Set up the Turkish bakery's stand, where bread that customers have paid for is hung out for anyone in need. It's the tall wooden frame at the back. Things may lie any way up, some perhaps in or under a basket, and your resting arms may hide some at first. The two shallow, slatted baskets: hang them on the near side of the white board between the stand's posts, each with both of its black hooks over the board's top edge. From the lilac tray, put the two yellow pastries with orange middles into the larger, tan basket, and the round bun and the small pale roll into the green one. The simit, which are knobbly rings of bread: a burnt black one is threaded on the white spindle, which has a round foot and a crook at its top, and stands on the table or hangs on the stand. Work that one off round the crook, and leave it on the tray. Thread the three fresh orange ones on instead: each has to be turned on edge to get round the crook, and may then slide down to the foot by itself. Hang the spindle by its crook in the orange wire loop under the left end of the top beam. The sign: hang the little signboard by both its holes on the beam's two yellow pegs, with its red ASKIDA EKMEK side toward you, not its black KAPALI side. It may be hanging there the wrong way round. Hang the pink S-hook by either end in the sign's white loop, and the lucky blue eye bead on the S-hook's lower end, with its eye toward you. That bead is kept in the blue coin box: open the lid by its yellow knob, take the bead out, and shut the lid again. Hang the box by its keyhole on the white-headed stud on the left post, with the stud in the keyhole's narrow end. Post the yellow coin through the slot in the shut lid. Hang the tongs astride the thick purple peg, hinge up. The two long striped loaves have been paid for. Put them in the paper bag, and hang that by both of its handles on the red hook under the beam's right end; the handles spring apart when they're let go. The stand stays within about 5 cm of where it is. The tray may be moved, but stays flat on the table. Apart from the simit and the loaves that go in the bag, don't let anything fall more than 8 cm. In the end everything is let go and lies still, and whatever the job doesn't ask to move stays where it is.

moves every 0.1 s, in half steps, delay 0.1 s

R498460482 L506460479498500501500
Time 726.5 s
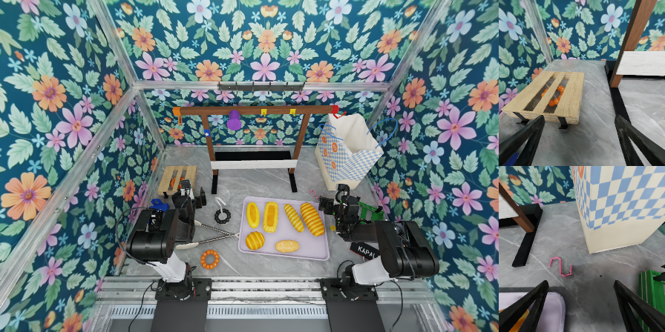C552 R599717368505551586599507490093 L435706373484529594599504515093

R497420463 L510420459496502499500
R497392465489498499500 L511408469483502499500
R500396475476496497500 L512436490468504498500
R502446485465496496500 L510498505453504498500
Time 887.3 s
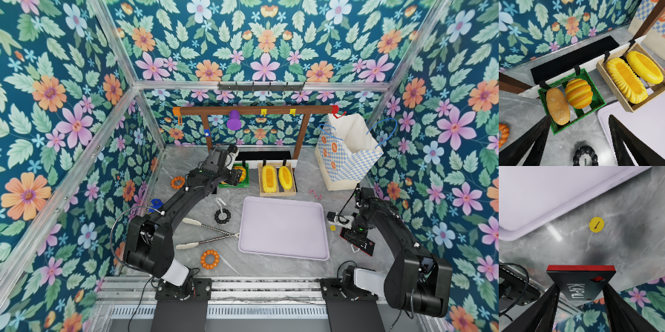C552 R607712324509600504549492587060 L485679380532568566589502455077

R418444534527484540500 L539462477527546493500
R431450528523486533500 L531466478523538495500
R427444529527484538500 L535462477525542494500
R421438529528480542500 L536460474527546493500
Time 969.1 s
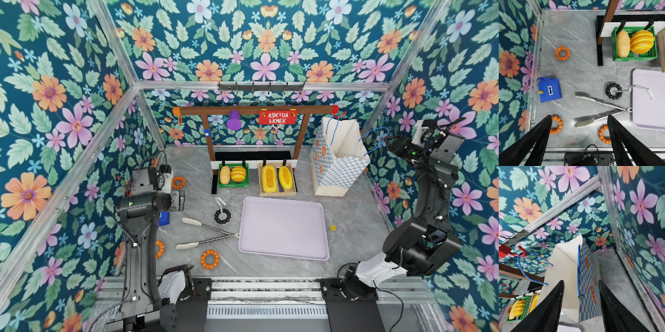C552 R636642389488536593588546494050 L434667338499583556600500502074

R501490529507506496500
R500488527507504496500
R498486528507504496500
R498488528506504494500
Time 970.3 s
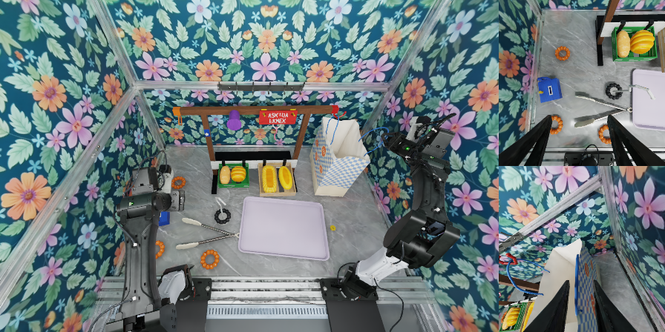C552 R636643396489535593589546493033 L434667338499583556600500502074

R499492504503502497488
R503496501504502499488
R502498499502502499488
R499500498500500500490
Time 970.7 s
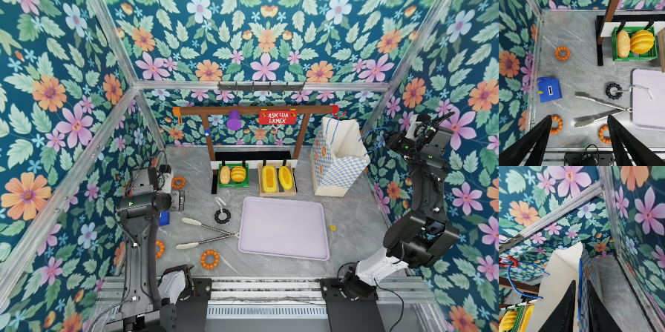C552 R636641397491533594590544493015 L434667338499583556600500502074

R499506498498500501493
R497506497498500501495
R497506497
R499506496
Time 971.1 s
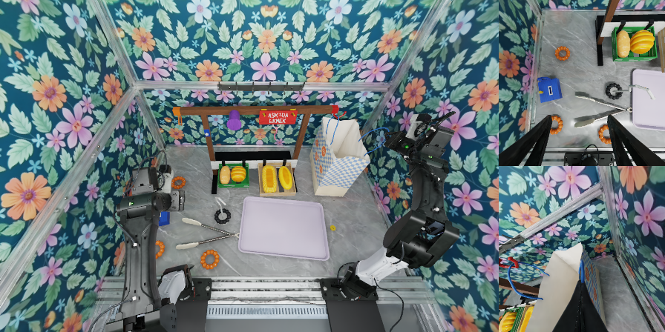C552 R636641397491532594590544493002 L434667338499583556600500502074

R497506497
R497506497
R497506497
R497504497
R497502497
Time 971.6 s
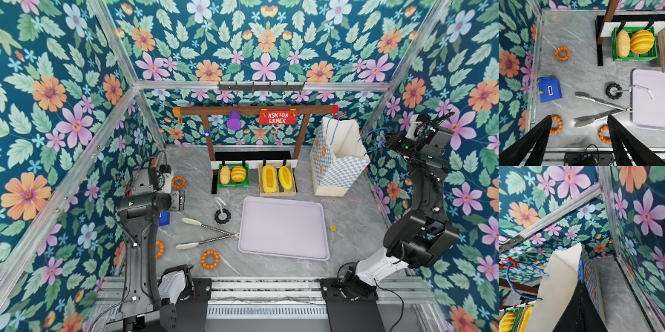C552 R636641397492533594590544493001 L434667338499583556600500502074

R497500497
R497500497
hold
R497500497
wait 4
R483492505501496489500
R469482514501494477500
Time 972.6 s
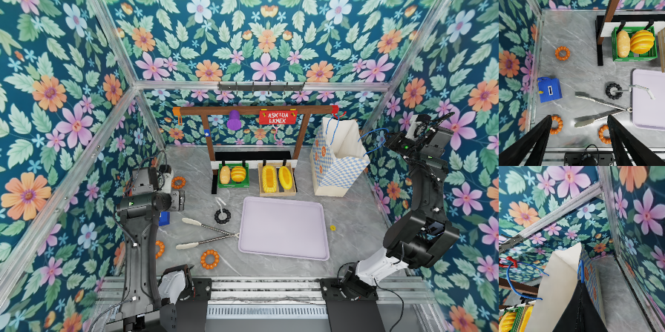C552 R636641397492533594590544493001 L434667338499583556600500502074

R456474520501492464500
R453466523503492457500
R457464522505494455500
R465462522504496453500
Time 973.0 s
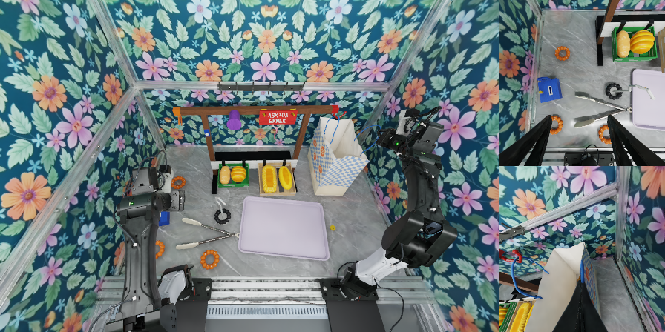C552 R628639400491534594595530498001 L434667338499583556600500502074

R467462523506498452500
R470458526508498451500
R474460529510498451500
R474460531510498451500
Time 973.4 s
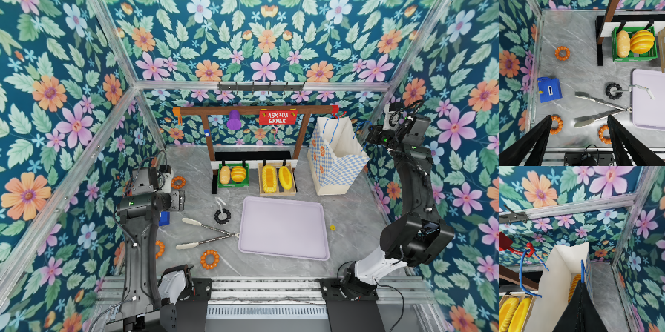C552 R619636402493536593599510503001 L434667338499583556600500502074

R490468528509500462500
R493474532510500465500
R496478533509500468500
R490476535509500470500
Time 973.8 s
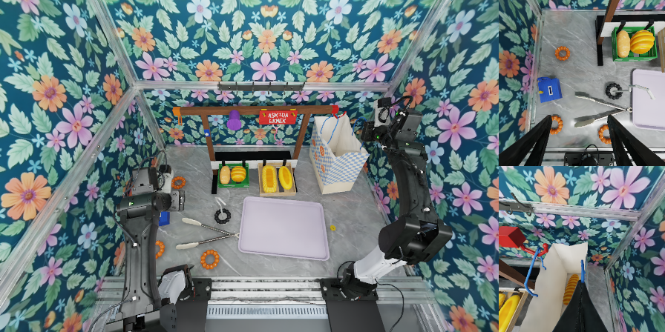C552 R614633403497537593599492507001 L434667338499583556600500502074

R494474533509500476500
R497472530510500480500
R501472529511502482500
R497472530511500482500
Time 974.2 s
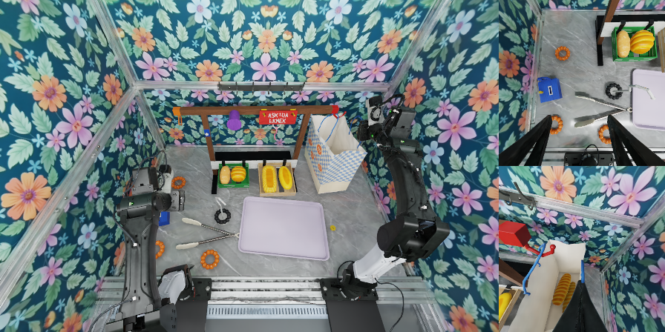C552 R611633405498537593598481510001 L434667338499583556600500502074

R494470529511500482500
R494470529513500481500
R494472529512500484500
R500474527513500488500
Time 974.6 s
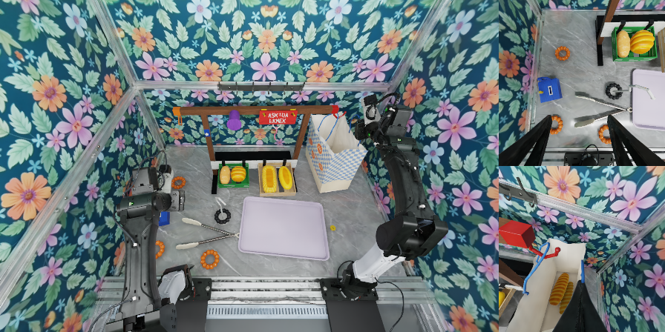C552 R609632406500537593596474511001 L434667338499583556600500502074

R505474528512502492500
R508474525511502494500
R508474525511502496500
R506474525511502496500
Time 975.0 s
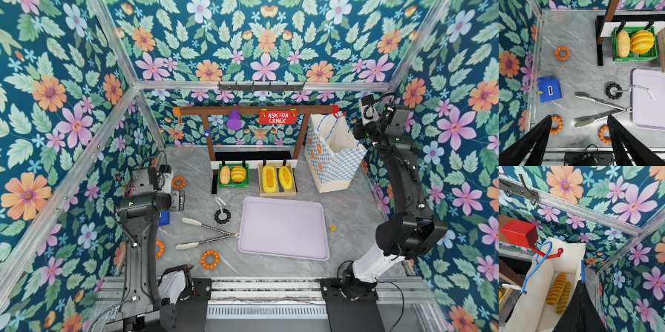C552 R608632407500537593595471512001 L434667338499583556600500502074

R505476523512502498500
R505478522512502498500
R503480516510500499500
R502478512510500499500
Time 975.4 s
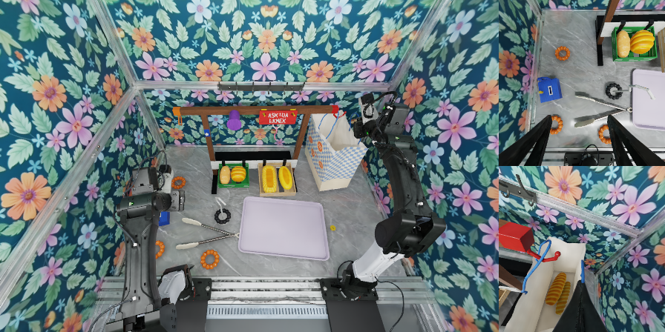C552 R608631408501536593595470511001 L434667338499583556600500502074

R500480508508500500500
R501486502506500500500
R500494500
hold
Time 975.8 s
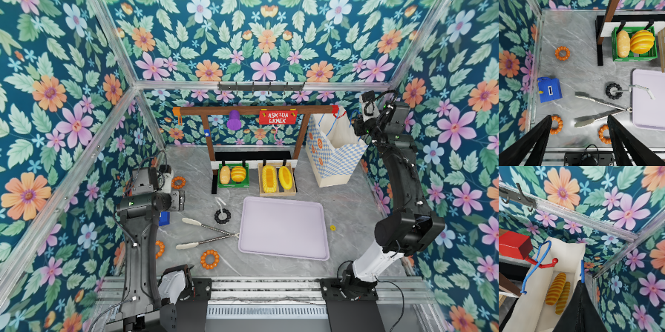C552 R609629410501533594595469510001 L434667338499583556600500502074

hold
hold
hold
hold
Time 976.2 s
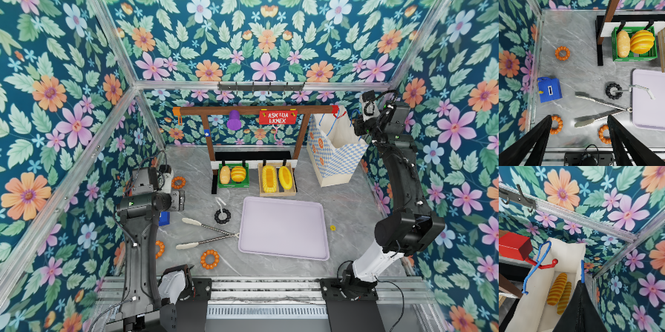C552 R609629410501532595595469510001 L434667338499583556600500502074

hold
hold
R485500498500500494500
R470498499500500487500
R457494497501500483500
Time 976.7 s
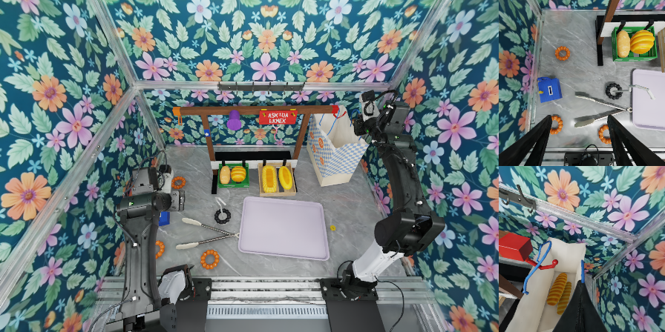C552 R608629410501532595594468510001 L434667338499583556600500502074

R455490495502502480500
R460490494504504478500
R462490491504504478500
R470488491504504480500
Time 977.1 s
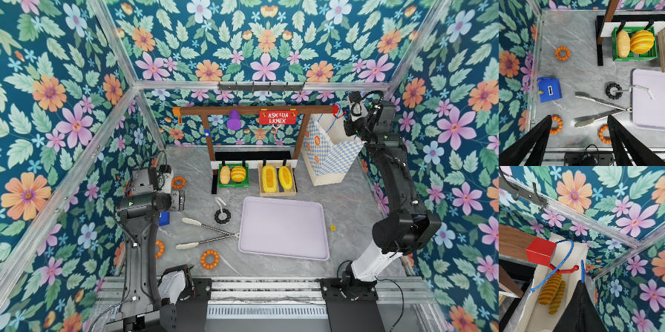C552 R600629411504533594591459510001 L434667338499583556600500502074

R472488492505502484500
R468490491505498488500
R464490492505494490500
R464492492502492493500
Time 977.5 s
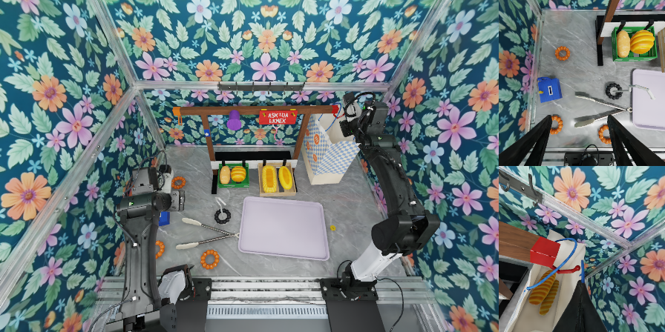C552 R599629410512531594587452505001 L434667338499583556600500502074

R468494493501490496500
R488508495501494496500
R500518494501496496500
R500516494
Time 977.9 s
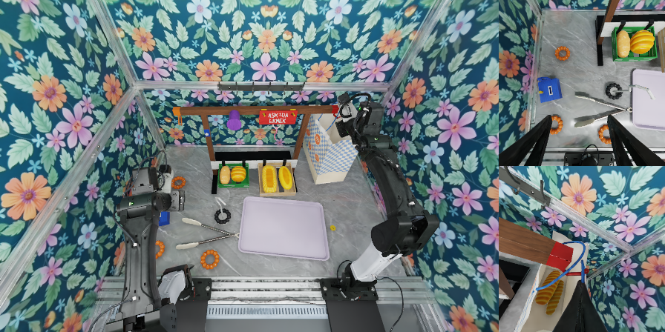C552 R595630410510530595586449507001 L434667338499583556600500502074

R502510493503498495500
R502500493505498494500
R503500491505498494500
R503498491505498494500
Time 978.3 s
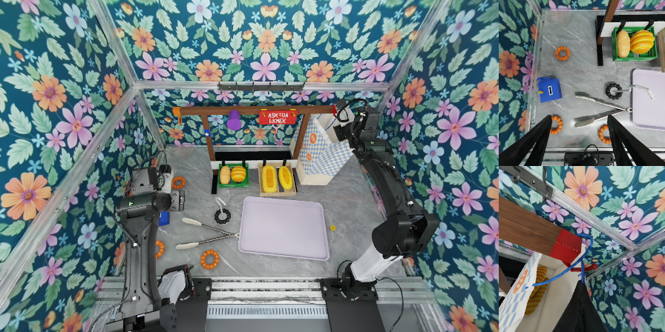C552 R595634410510530595585448508001 L434667338499583556600500502074

R503502491
R505508490
R506512492499500496500
R506512492
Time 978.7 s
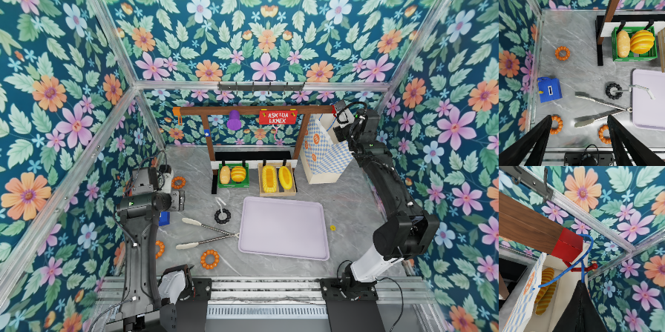C552 R595634410510527596584446507001 L434667338499583556600500502074

R505510490
R505512490
R505512490495500497500
R503512491495500497500
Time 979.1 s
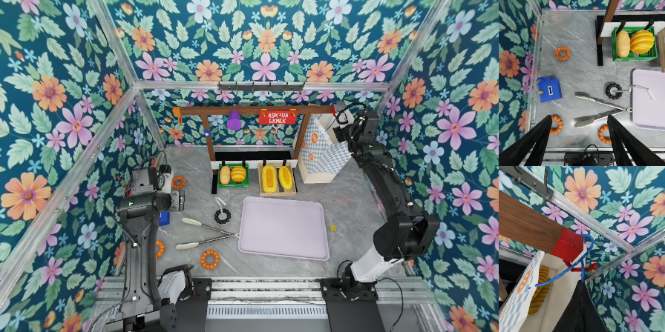C552 R595634410510526596584446506001 L434667338499583556600500502074

R503510491495500497500
R503510491493500498500
R503510491493500498500
R504510492493500498500
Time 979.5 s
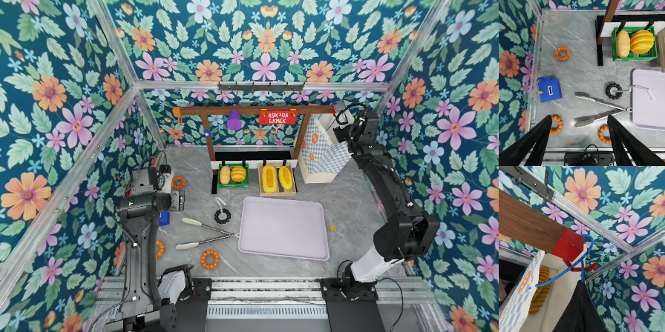C552 R595634410510526596583445506001 L434667338499583556600500502074

R504512492494500500500
R505512494494500500500
R503512497
R501512497
